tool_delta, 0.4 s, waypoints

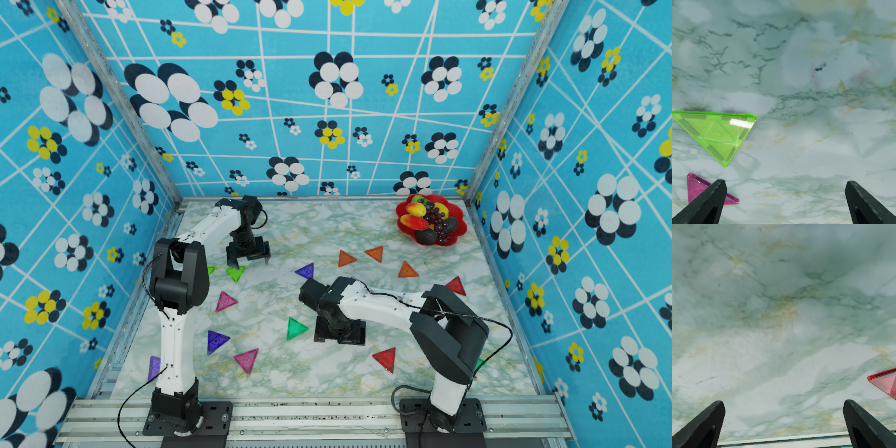R 10 843 289, 2 100 -3, 100 -2 -9, 84. L -271 847 531, -1 100 -6, 96 2 26, 84. Camera 898, 0 77 64, 100 0 0

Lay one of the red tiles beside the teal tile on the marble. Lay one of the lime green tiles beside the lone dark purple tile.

R476613514502501510501 L544356510498504478501
